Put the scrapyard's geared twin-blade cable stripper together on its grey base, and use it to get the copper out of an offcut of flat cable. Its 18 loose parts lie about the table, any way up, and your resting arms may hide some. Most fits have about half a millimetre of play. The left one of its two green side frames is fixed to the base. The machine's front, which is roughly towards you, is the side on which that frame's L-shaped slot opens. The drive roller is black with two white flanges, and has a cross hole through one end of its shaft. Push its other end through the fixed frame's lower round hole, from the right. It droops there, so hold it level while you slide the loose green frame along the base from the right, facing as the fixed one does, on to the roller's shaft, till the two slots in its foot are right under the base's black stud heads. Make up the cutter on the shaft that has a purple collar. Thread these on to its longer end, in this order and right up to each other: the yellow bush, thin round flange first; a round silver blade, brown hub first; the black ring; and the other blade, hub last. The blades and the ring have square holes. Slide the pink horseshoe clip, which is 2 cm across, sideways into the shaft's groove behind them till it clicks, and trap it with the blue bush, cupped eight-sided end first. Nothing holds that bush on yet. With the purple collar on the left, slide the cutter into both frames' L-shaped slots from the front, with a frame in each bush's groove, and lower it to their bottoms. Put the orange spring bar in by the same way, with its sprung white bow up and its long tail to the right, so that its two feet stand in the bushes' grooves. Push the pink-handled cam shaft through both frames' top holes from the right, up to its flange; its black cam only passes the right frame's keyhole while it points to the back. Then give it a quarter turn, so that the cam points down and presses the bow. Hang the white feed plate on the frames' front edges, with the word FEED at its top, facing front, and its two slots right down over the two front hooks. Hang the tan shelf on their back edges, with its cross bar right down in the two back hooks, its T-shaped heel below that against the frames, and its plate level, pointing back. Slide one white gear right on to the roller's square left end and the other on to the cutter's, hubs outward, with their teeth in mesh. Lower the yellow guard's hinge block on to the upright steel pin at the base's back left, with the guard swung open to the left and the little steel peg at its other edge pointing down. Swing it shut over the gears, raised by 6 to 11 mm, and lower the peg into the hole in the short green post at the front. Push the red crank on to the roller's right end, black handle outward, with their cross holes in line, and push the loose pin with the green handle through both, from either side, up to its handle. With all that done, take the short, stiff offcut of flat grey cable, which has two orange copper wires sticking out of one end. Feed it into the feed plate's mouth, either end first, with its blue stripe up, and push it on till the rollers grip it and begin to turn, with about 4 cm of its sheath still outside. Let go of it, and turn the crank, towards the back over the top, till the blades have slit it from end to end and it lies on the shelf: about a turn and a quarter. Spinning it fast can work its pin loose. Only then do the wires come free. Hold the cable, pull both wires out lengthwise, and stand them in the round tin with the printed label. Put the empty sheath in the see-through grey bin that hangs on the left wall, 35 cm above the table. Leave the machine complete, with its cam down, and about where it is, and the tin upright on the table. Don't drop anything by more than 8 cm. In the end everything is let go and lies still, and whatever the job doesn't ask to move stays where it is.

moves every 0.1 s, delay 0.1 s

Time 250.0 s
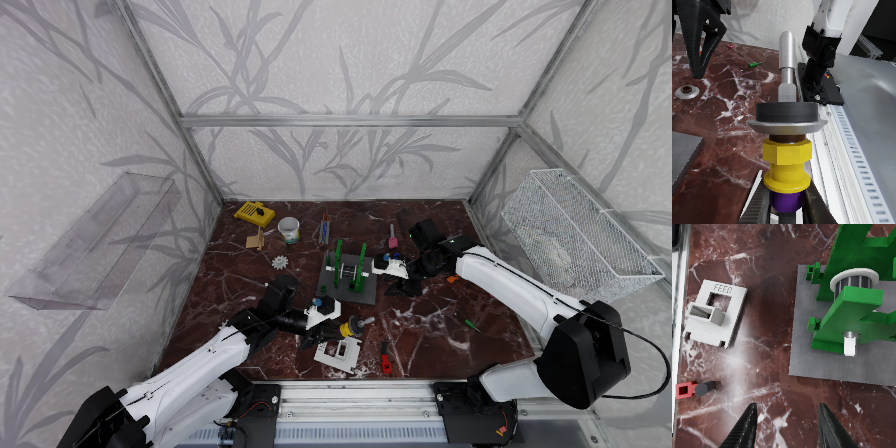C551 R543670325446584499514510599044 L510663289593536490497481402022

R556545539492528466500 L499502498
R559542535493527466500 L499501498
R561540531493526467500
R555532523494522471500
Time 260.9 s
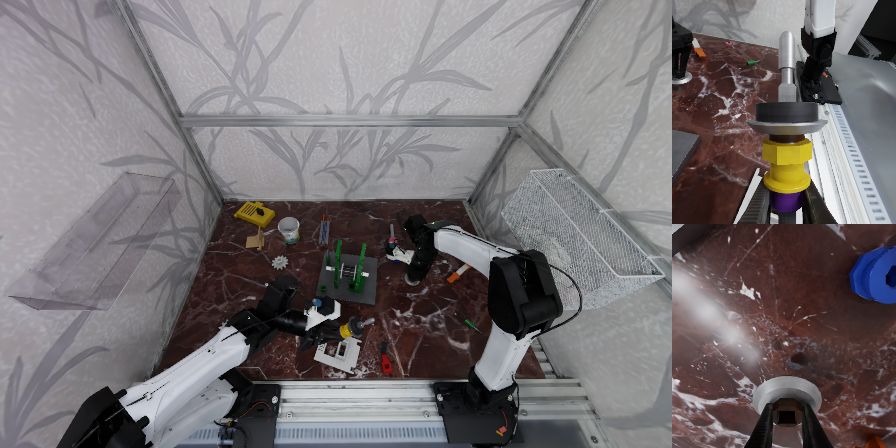C551 R571691342500600500560500580021 L509664288592537489497480402022

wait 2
R490488495501497505490
R480474490503494510490
R467456480505489516490
R457446472506485521490
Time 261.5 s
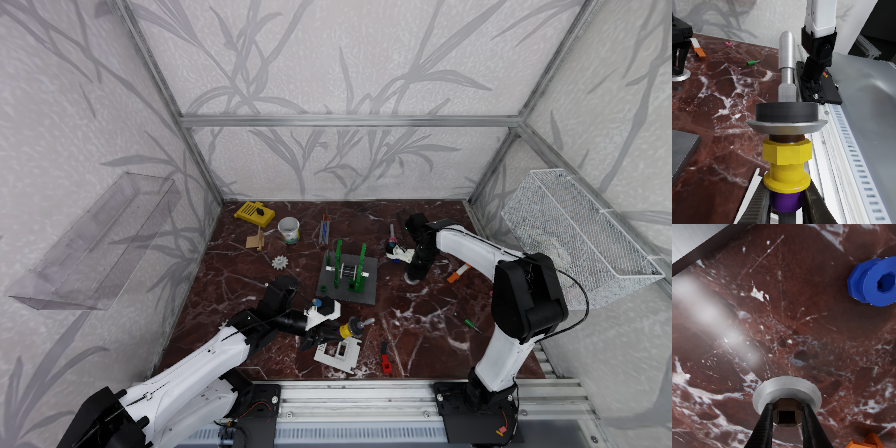C551 R567684341494600505557500582021 L509664288592537489497480402022

R453446461504483524490
R454450454501482525490
R455457448498482525490
R455460445496482526490
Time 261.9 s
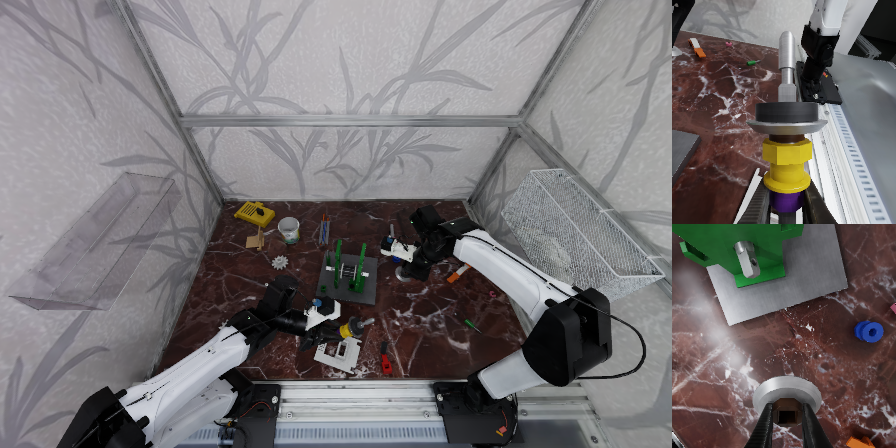C551 R552662328467594510539504592021 L509664288592537489497480402022

R457460441495482526490
R460459439495482527490
R465459436495481527490
R470460435494481526490
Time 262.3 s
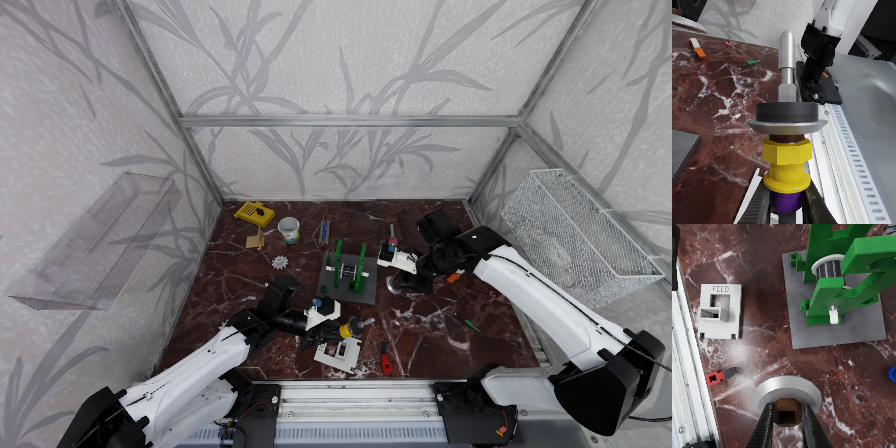C551 R543649313446584504522509597021 L509664288592537489497480402022

R476465441494482523490
R480471448493484520490
R480487463493488515490
R479500474493492510490
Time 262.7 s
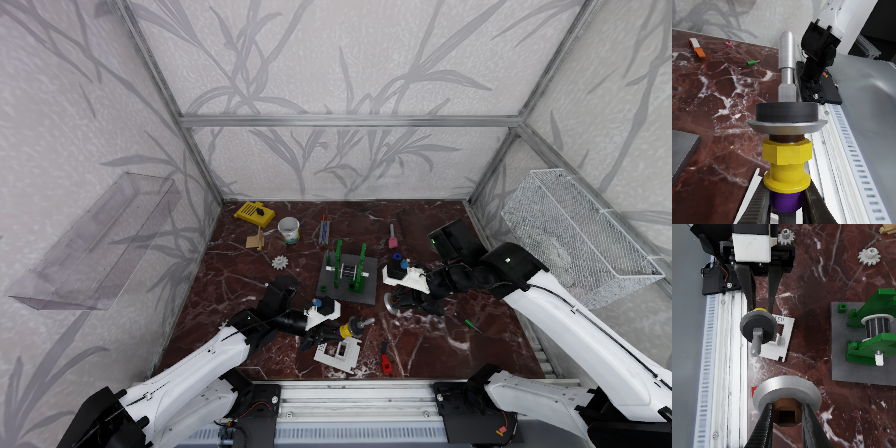C551 R538638297431572494504512599021 L509664288592537489497480402022

R477511486494495506490
R475514495496498505490
R480509501497500505490
R485504504498501505490
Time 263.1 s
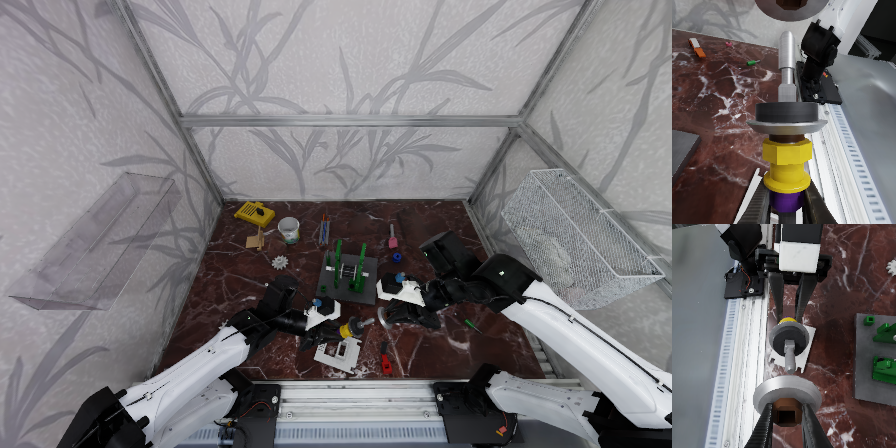C551 R533642292430570487498516599021 L509664288592537489497480402022

R490501505499501504490
R492501504499500503490
R493502502498500503490
R493503502498500502490
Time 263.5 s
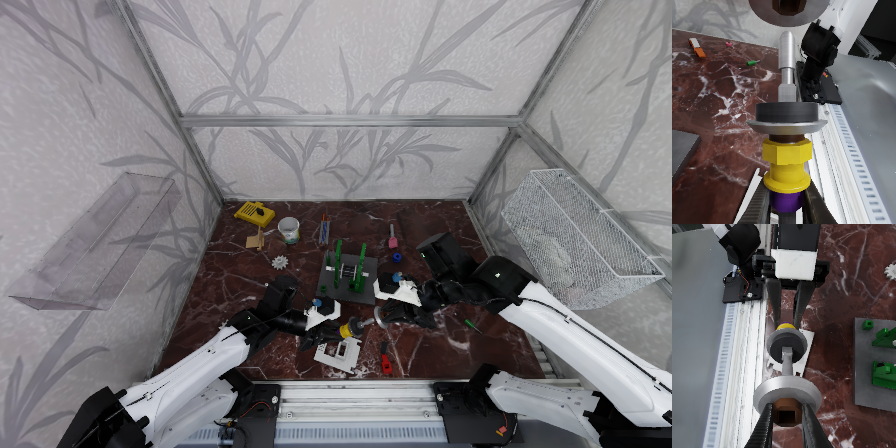C551 R532641293428569489500516599021 L509664288592537489497480402022

R493503502498500502490
R493503502498500502490
R493503502498500502490
R493503502498500502490
R493503501498500502490
R493503501498500502490
R494503501
R495502501
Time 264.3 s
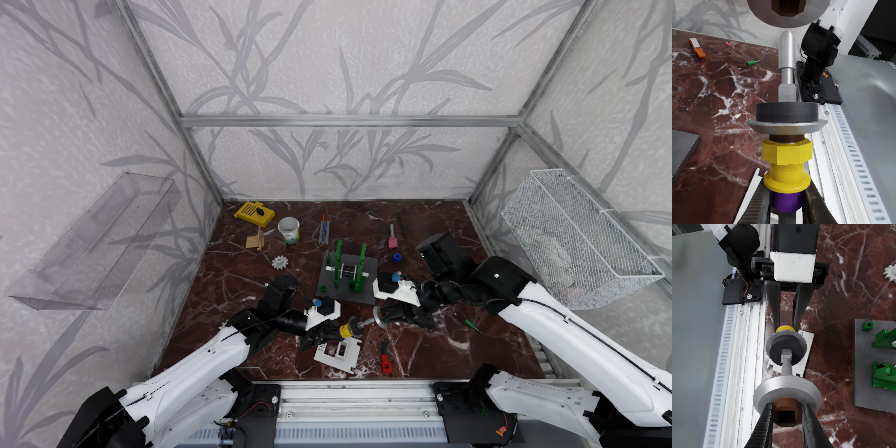C551 R532641293428569489500516599021 L509664288592537489497480402022

R496503501
R496503501
R496503501
R496503501
R496502501
R496503501
R496502501
R496502500
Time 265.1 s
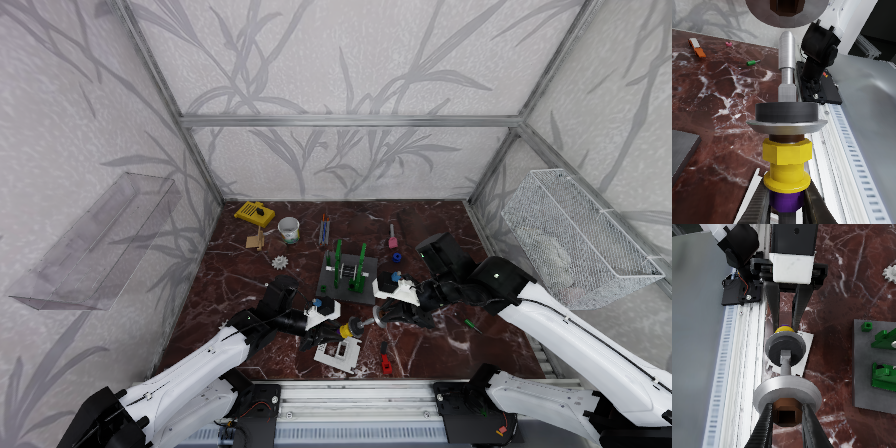C551 R532641293428568489500516599021 L509664288592537489497480402022

R496502500
R496502500
R496502500
R497502500
R497502500
R498502500
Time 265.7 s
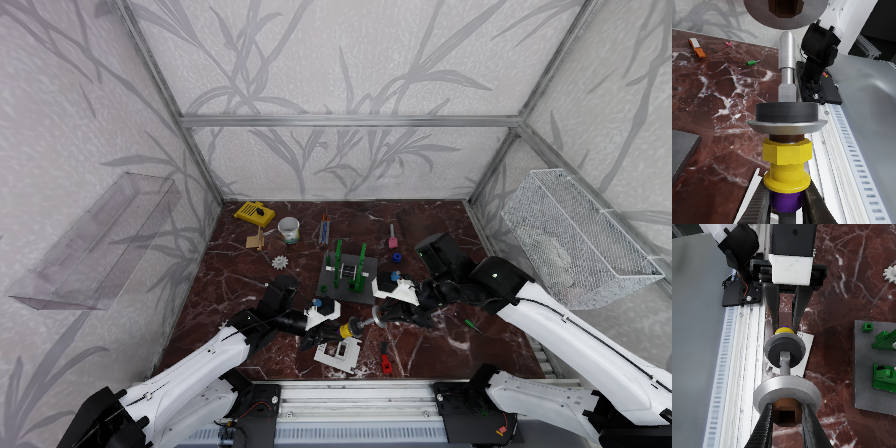C551 R531641293428568489500517599021 L509664288592537489497480402022

hold
hold
hold
hold
hold
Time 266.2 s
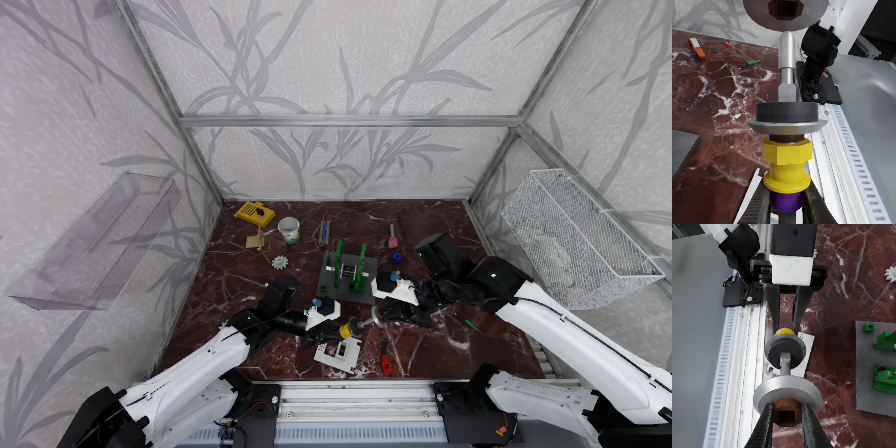C551 R531642293427568488500517599021 L509664288592537489497480402022

hold
hold
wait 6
R498503499500500501490
R497505499500500503490
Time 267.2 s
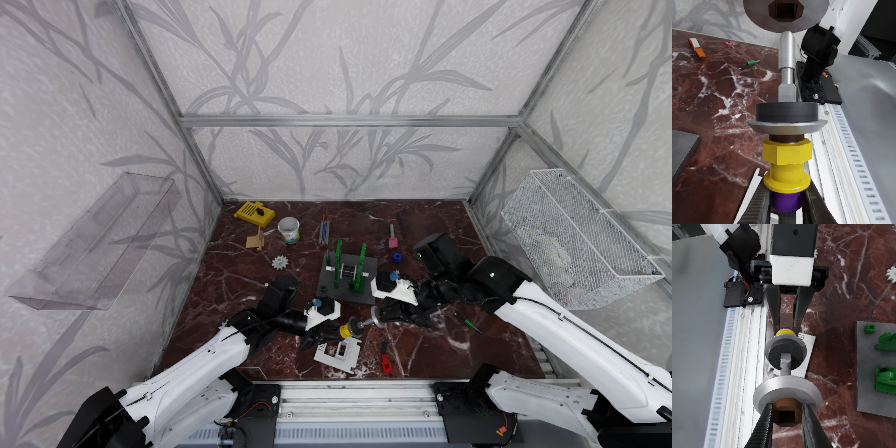C551 R531642293427567488499517598021 L509664288592537489497480402022

R495507498500500503490
R493504498501500504490
R489502498502500505490
R486502498502500504490
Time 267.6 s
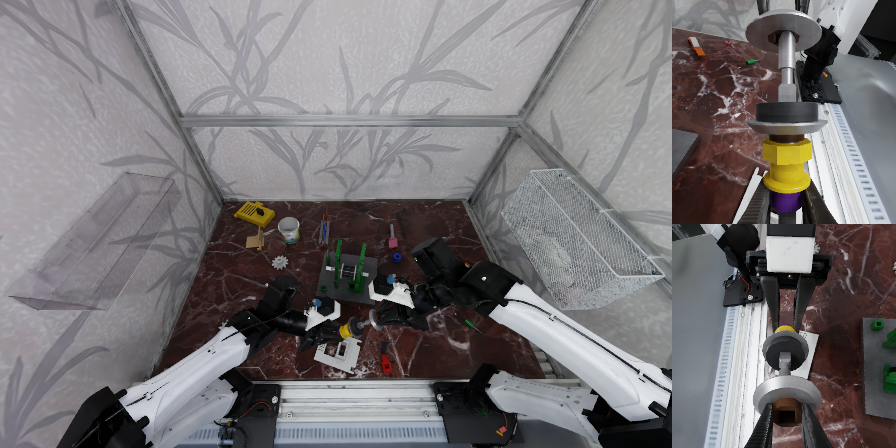C551 R529647292426566487500520598021 L509665288592538488497478403022

R483504498502500504490 L501498502
R481506499503500503490 L502495504503500499490
R485508501500502503490 L502496503
R488507502499504503490 L501497503
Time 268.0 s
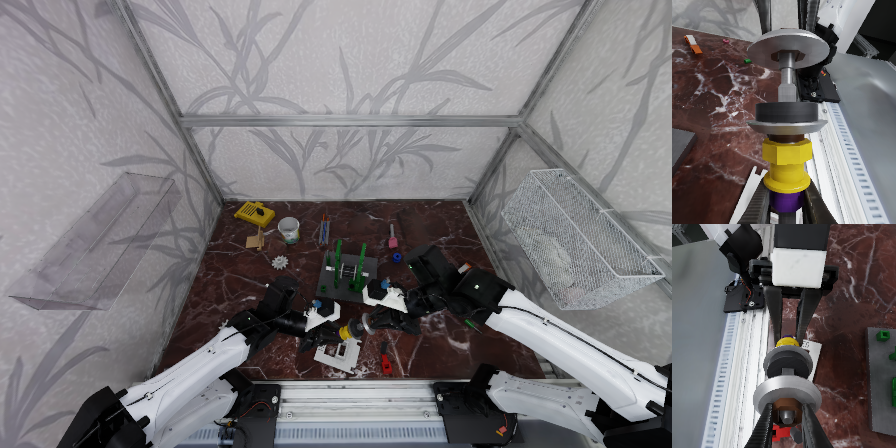C551 R525649291425564486498519598021 L509664287592537488496478402022

R489505502500505501490 L501497504
R490504502501505499490 L501497504
R493502503502504498490 L501497504
R494503503504500498490 L501498504
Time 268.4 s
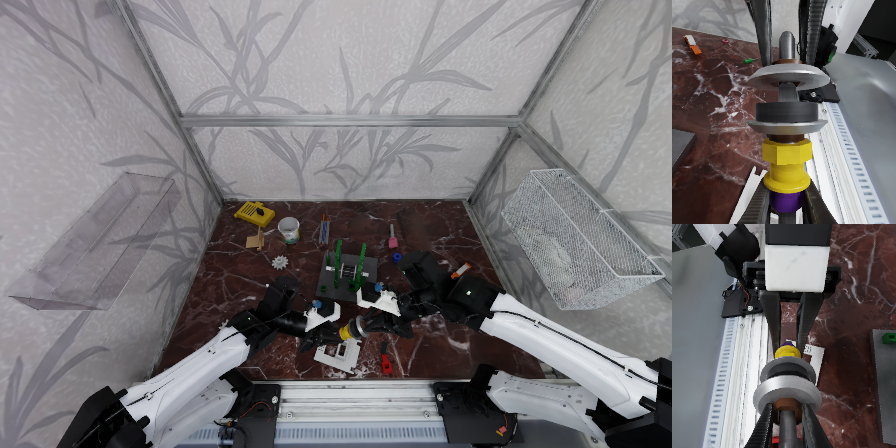C551 R522651290424564487502521598021 L509664287592537488496478402022

R493503504506496498490 L501498504
R493502503506495498490 L501498504
R494501503505497500490 L501497504
R494500502503500502490 L501496504
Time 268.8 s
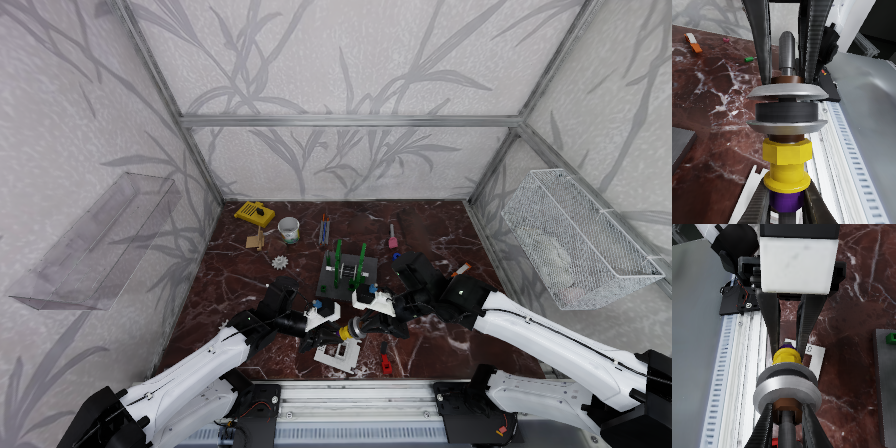C551 R521653290426565486500521598021 L509665287592538488497478402022

R494499502503500502490 L502496503
R495499502503500502490 L502495503
R495498502504500502490 L502495503
R495497502504500502490 L502495504
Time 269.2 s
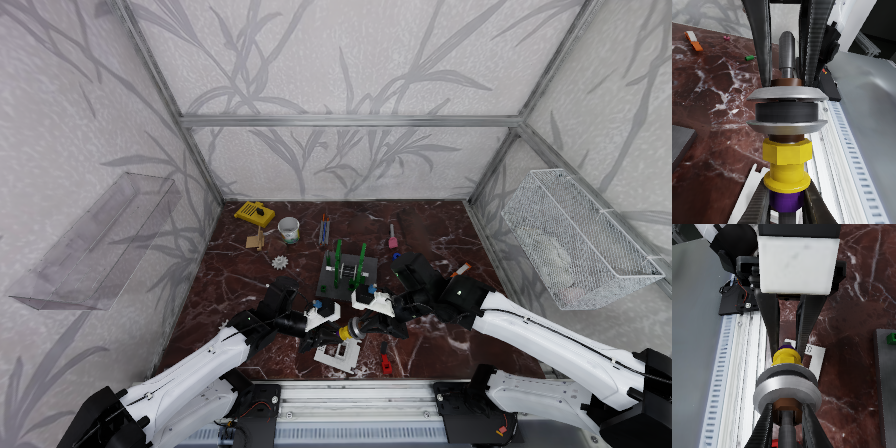C551 R521653290425565486500521598021 L509665287592538488497478403022

R496497502504500502490 L502495504
R496497502504499502490 L502495504
R497497502504499502490 L502495504
R497496502503499501490 L502495503
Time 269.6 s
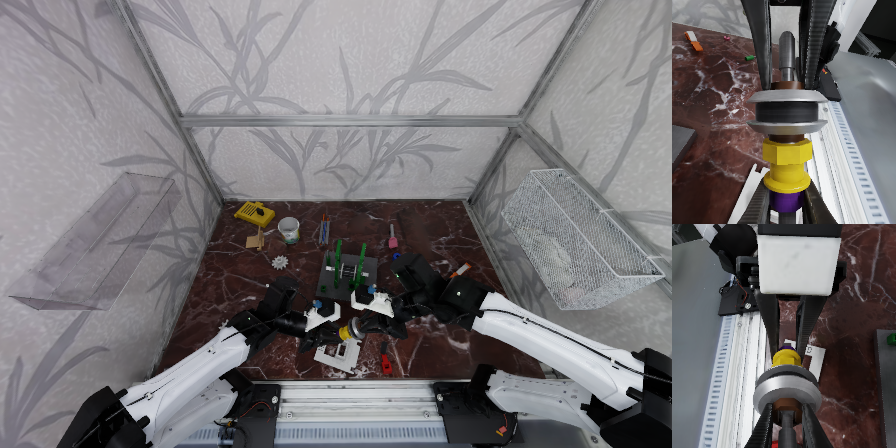C551 R520653290425565486500521598021 L509665287592538488497478402022

R497496502503500501490 L502495503
R497496502503500501490 L502495503
R497496502503500501490 L502495503
R497496502503499501490 L502495503
R497496502503499501490 L502495504
R498499501501500501522 L502495504
R500501499499500500522 L502495504
R500502499498500499515 L502495503
R501503499 L501496503
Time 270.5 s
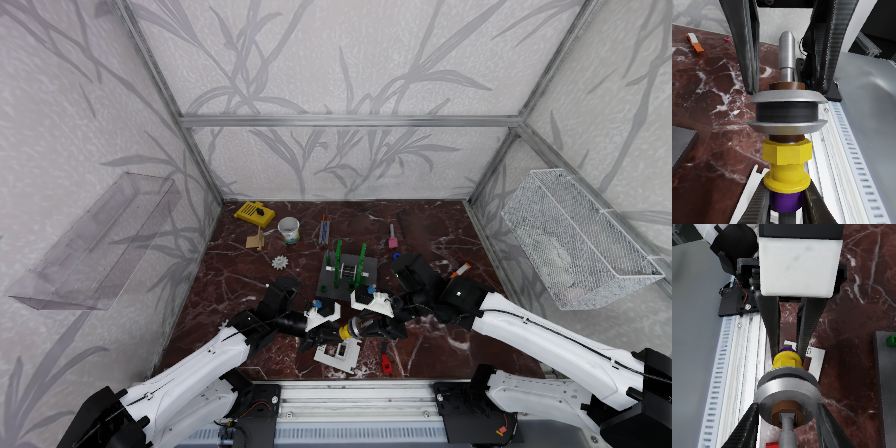C551 R520653290425565486500520598042 L509665288592538489497479402022

R501503499 L501496502
R501502499 L501496503
R501502499 L502496502
R501502499 L502496502
R501502499 L501496502
R501502499 L501496503
R501502499 L501496503
R501502499 L502495503
R501501499 L502495503
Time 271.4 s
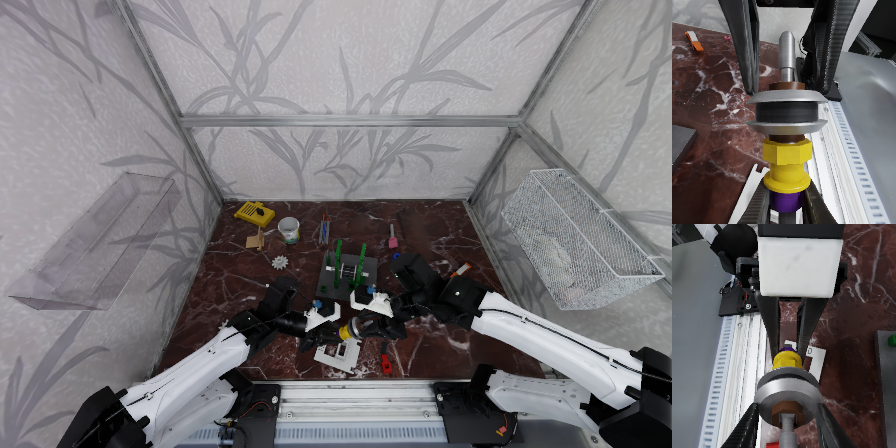C551 R520654290425565486500521598042 L509665288592538489497478402022

L502495503
L502495503
L502495503
R512492501 L502494503
R522483502 L502495503
R531476504499501499500 L502495503
R535468506
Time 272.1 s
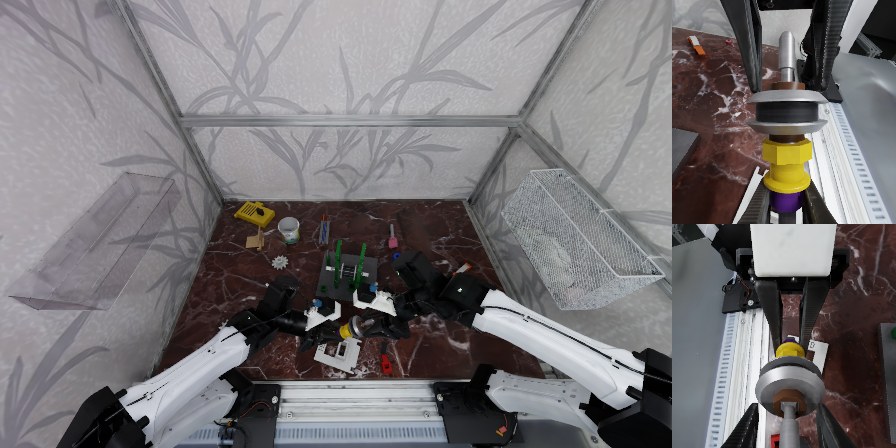C551 R526651292426566485503525597042 L510663289592537490497481402022

R534476511499509497500
R533488516495517493500 L499502499
R531501521491524489500 L499502499
R532507527490530487500 L499502499
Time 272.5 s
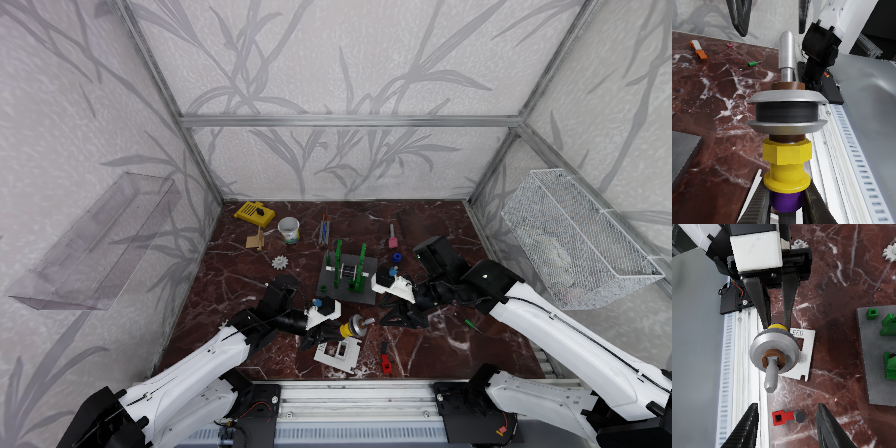C551 R534647296428568490516530594042 L510663289592537490497481402022

R532509532491534487500 L499502499
R533511534491537486500 L499502499
R534514537492538486500 L499502499
R535518539492539485500 L499502499
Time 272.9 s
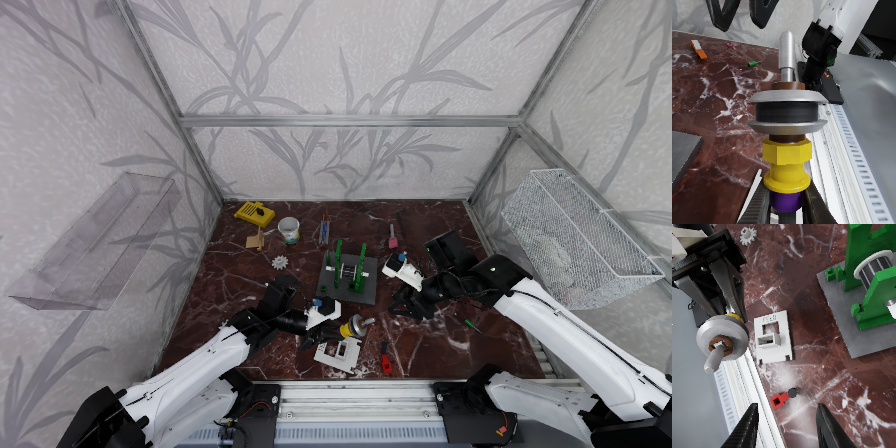C551 R542651304436577504549537579042 L510663289592537490497481402022

R537523543492539485500
R538528544493539484500
R540529545495540484500
R542530544497540484500
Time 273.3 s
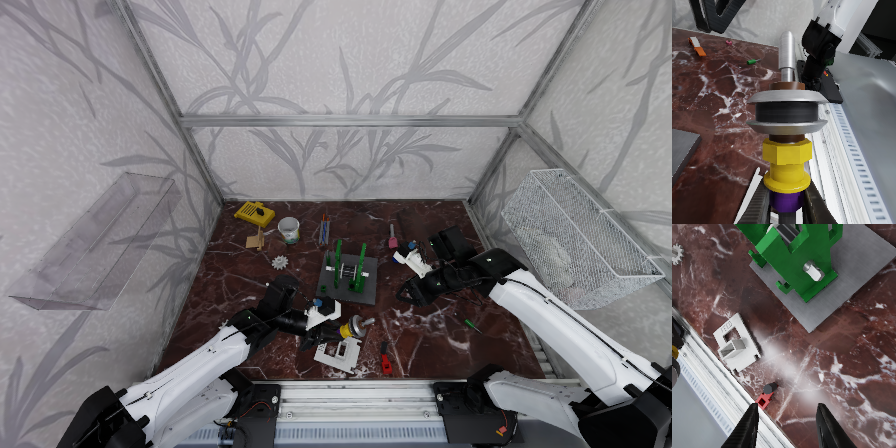C551 R553660316454587516582534547042 L509664288592538489497480402022

R546530541498540485500
R549530540499541484500
R551528537500541484500
R552526535501541484500
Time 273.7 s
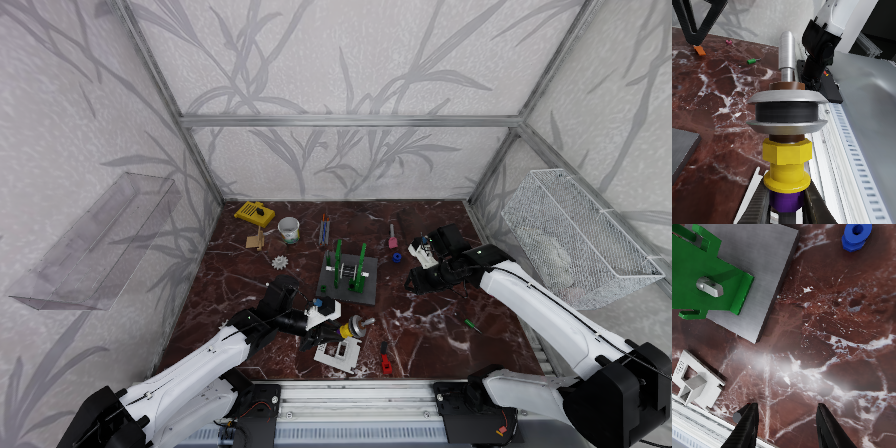C551 R563668324472593522596525515042 L509664288592538489497479402022

R555525532502541484500
R558524529503541484500
R560523525504541483500
R561521522505541483500
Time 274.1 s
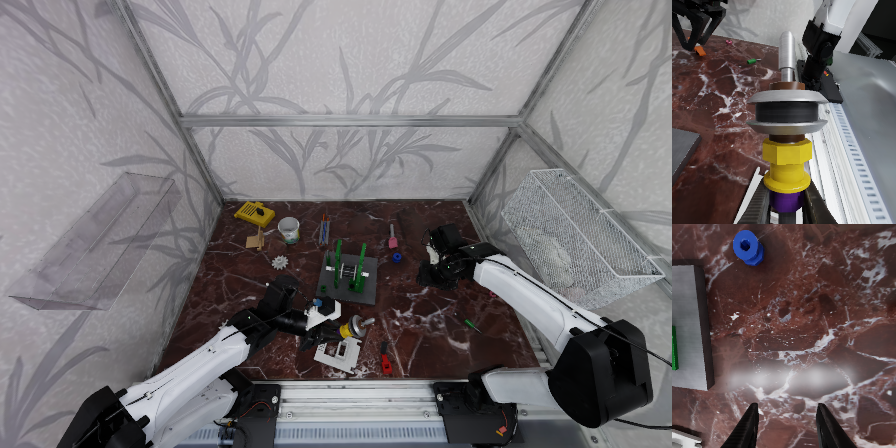C551 R577677331493597525596513477042 L509664288592538489497480402022

R562519519506541482500
R563517516507541482500
R564515512509541481500
R565514509509541480500
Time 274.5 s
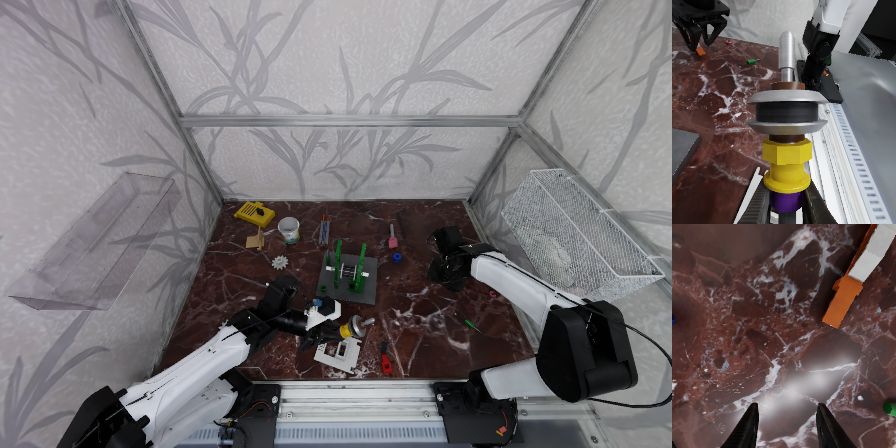C551 R592685335516596524582501442042 L509664288592538489497480402022

R566512505510541479500
R566510503511540478500
R566507498512539477500
R565505495513539476500
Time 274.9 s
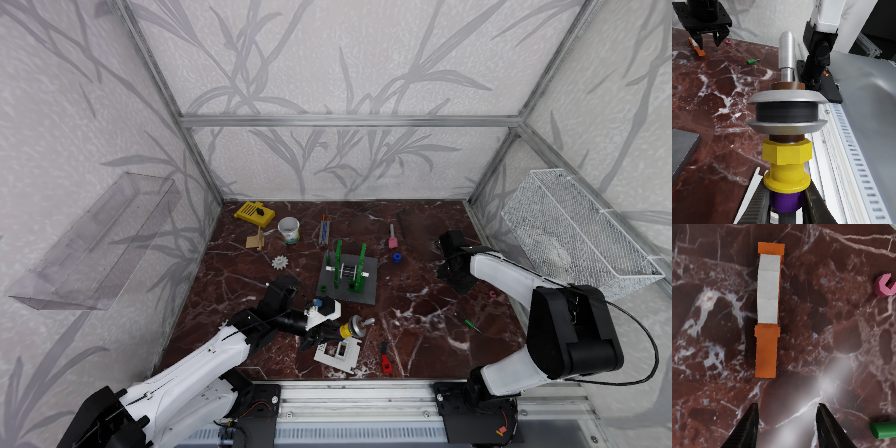C551 R610692335541590518550494414042 L509664288592538489497480402022

R564502491513537476500
R562501488514536475500
R554497488513531476500
R546495488511526477500
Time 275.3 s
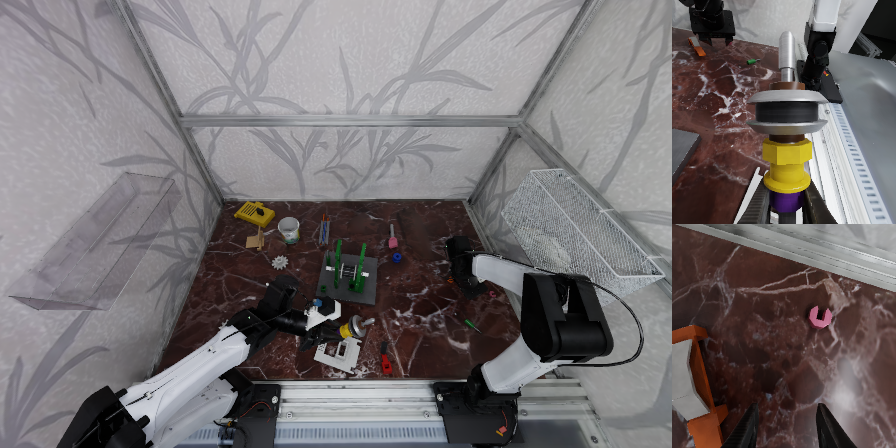C551 R622695332557581510521496402042 L509664288592538489497480402022

R533491492508517482500
R524490494505511486500
R518490495503506489500
R515491495501504490500
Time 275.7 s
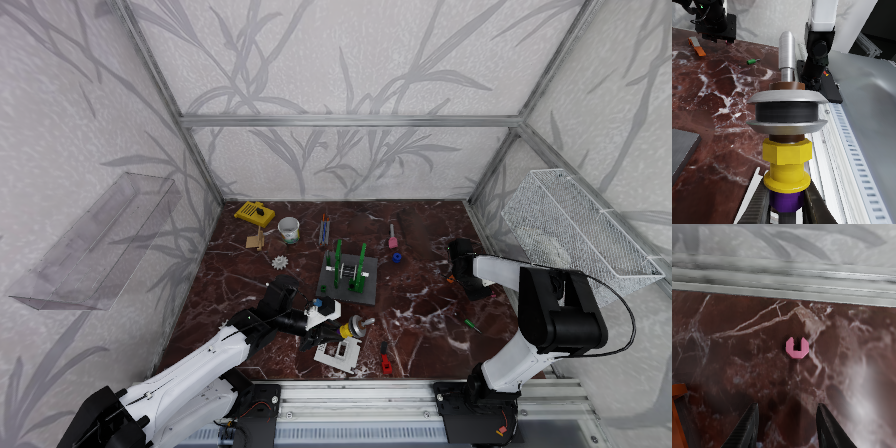C551 R627695332565576508509502400042 L509664288592538489497480402022

R514492495500503491500
R513492494500503491500
R513492494499503491500
R513493494499503492500
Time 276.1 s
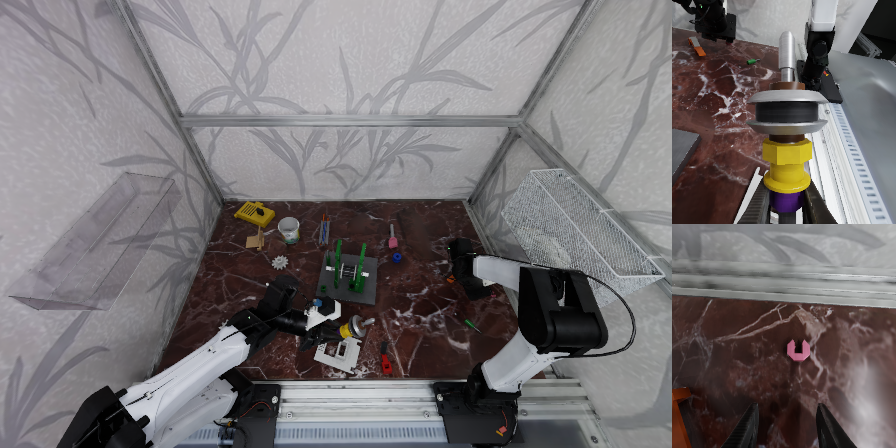C551 R627695332565575508508503400042 L509664288592538489497480402022

R513493493499503492500
R513493494499503492500
R513493494499502492500
R513493493499502492500
R513493493498502492500
R512493493498502492500
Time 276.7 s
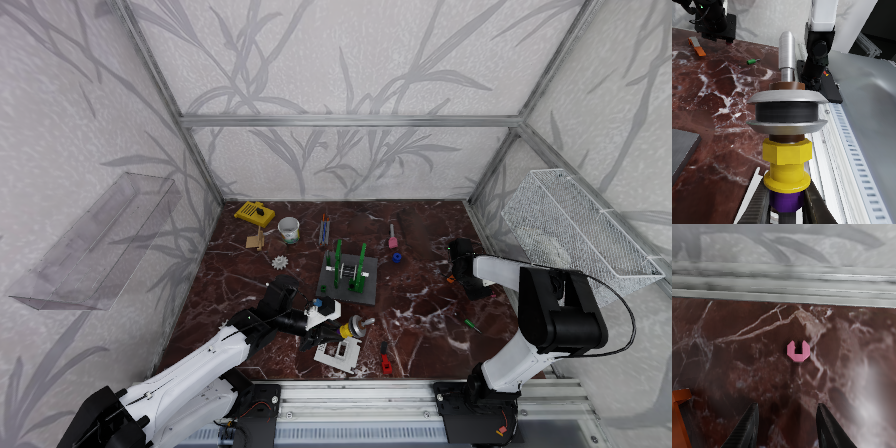C551 R627695332565575508508504400042 L509664288592538489497480402022

R512492494498502492500
R513492494498502492500
R519497494497502492492
R525501494495503493492
R527503494494502493495
R522500495495501494500
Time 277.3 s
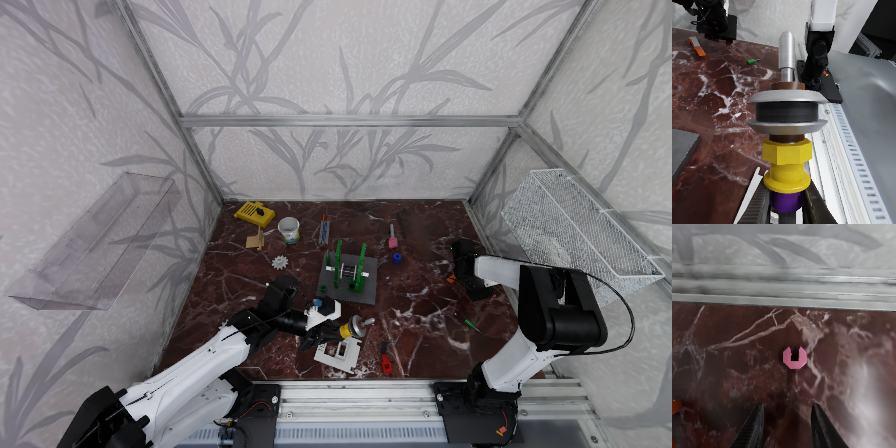C551 R631698331566575504505500400034 L509664288592538489497480402022

R518498499497500494500
R517497500498500494500
R518499499497500494500
R517499499497500495500
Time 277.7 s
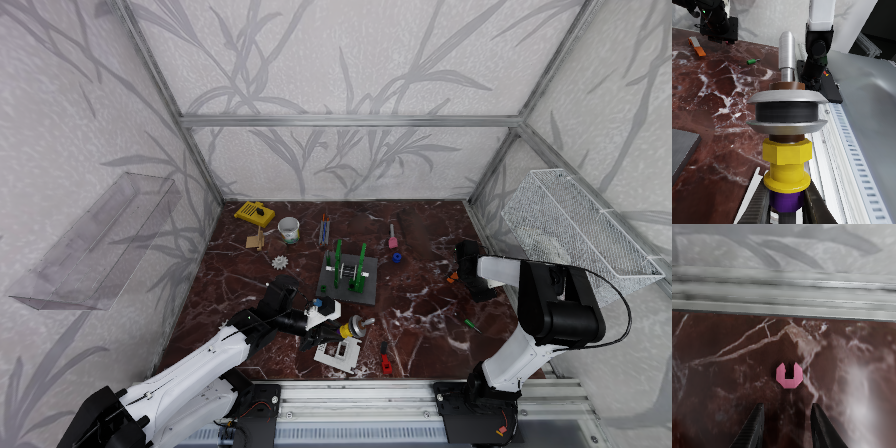C551 R634699331566575503505499400034 L509664288592538489497480402022

R516499499498500495500
R515499499498500495500
R515500499499500495500
R513499498499500495500
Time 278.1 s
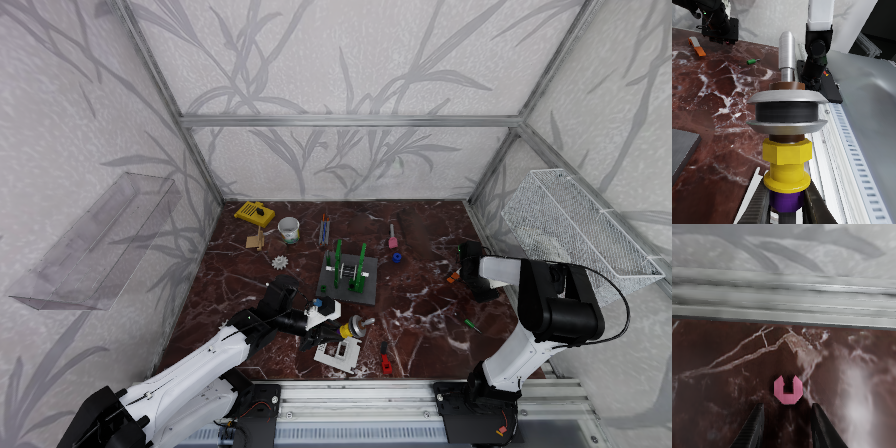C551 R636700331566575502506498400034 L509664288592538489497480402022

R511498497498500495500
R509497496498500495500
R508497494497501495500
R508497494497501495500
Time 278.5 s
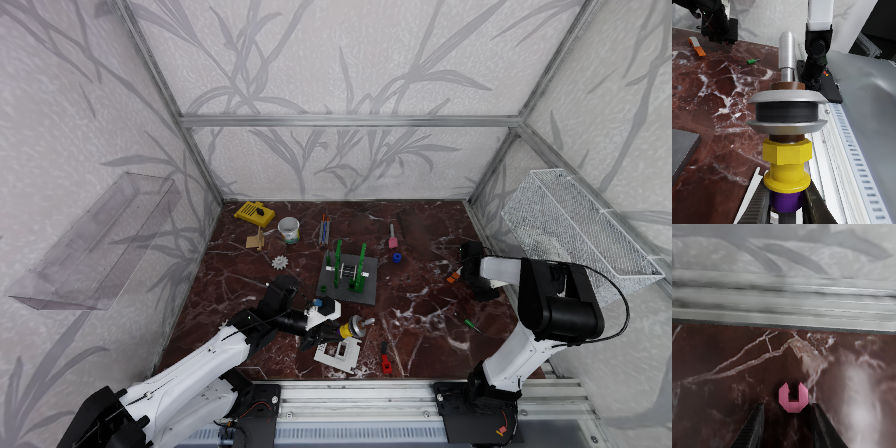C551 R636700332566575503506499400034 L509664288592538489497480402022

R508497494497501495500
R508497495498501495500
R508496495498501495500
R508496495498501495500
R508496494498501495500
R508496494498501495500
R508496494498501495500
R508496494498501495500
R508496494498501495500
R508496495498501495500
R508496496498501495500
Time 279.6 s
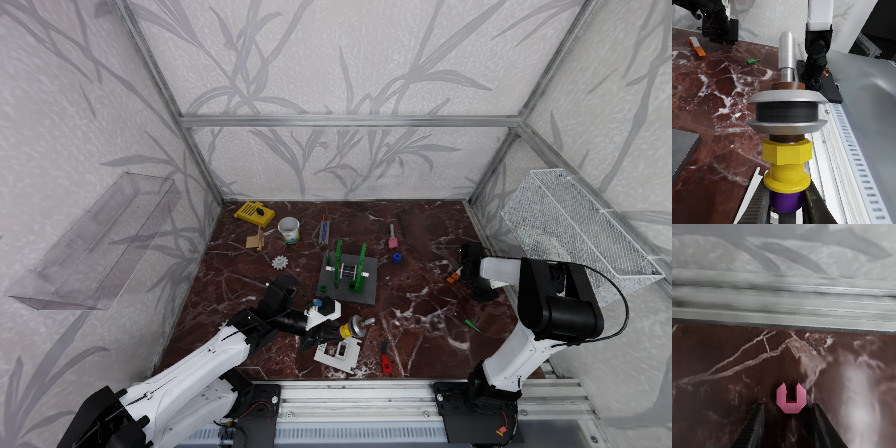C551 R637701331567575502506498400034 L509664288592538489497480402022

R506496498499500496500
R504497498499500497500
R504497498
R503497498
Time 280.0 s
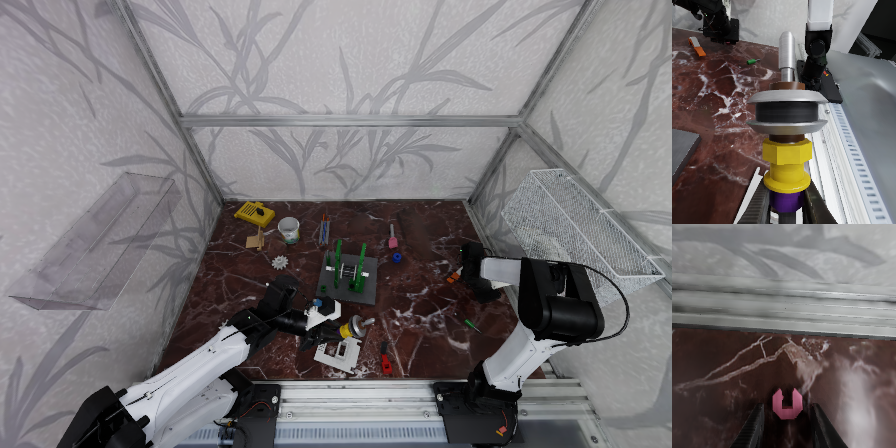C551 R638700331567574502506497400034 L509664288592538489497480402022

R503497498
R503497499
R503497499
R503497499
R503497499
R503497499
R503497499
R502498499
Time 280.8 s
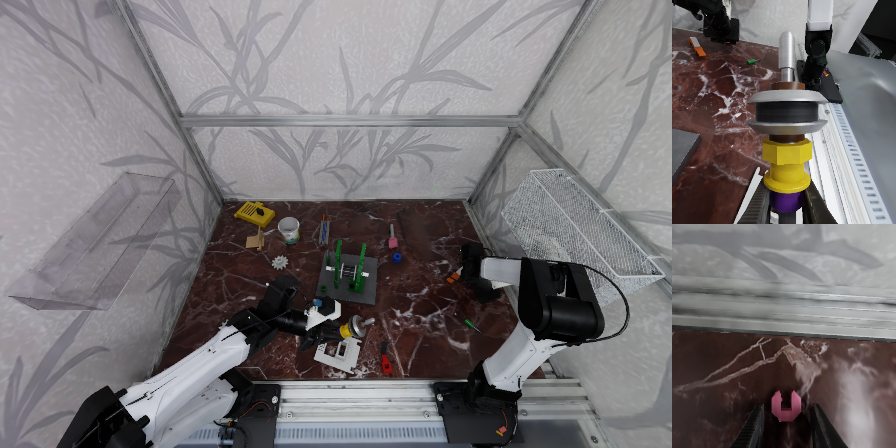C551 R638700331568573502506497400034 L509664288592538489497480402022

R501498500
R501499500
hold
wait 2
R501499500500500500476
